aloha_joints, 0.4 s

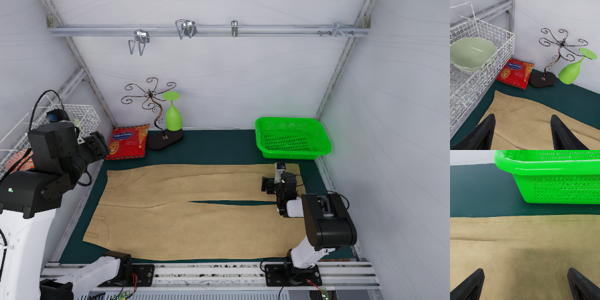R joints 1 92 24 38 -3 2, 387 -285 52, 86 8 -50, 6 -100 -7, 91. L joints -10 61 98 -63 -24 -21, 264 331 437, 88 27 -40, 35 -92 15, 61. Camera -142 -52 867, 65 -1 -76, 0 -100 1
[-0.171, 1.069, 1.705, -1.097, -0.421, -0.363, 0.67, 0.021, 1.604, 0.426, 0.655, -0.061, 0.041, 1.00]

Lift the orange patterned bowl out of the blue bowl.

[0.190, 1.191, 2.049, -1.454, -0.315, -0.399, 0.57, 0.021, 1.604, 0.426, 0.655, -0.061, 0.041, 1.00]
